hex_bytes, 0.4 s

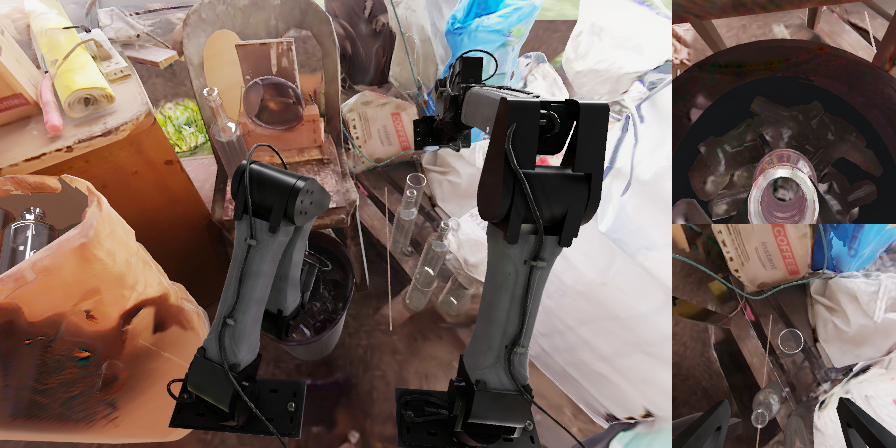R 223 489 612, -1 79 62, 100 0 2, 79. L -104 694 358, 1 69 73, 100 1 -2, 28. Camera 576, -3 80 60, 100 3 0

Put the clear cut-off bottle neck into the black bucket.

8008008008008008002038088087FA800800800C6A
